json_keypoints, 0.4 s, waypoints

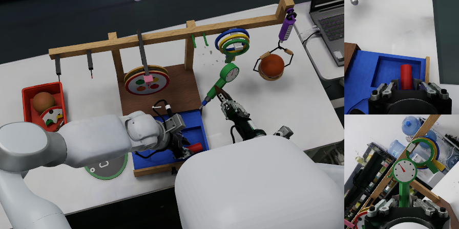R 512 -209 248, 97 21 -8, 6 -58 -81, 22. L 432 -108 48, 4 -50 -87, -100 -8 1, 33. Camera -31 79 1314, 42 -12 -90, -27 -96 0
{"right": {"points": [395.0, -234.3, 257.2, 510.6, -196.5, 264.7, 513.1, -220.6, 230.6]}, "left": {"points": [427.2, -48.0, 152.3, 405.4, -110.0, 48.6, 457.8, -105.7, 48.3]}}

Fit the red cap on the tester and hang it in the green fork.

{"right": {"points": [395.0, -234.3, 257.3, 511.2, -202.9, 255.8, 512.4, -214.4, 239.5]}, "left": {"points": [427.2, -51.0, 147.2, 422.1, -111.5, 43.2, 442.1, -109.7, 43.2]}}
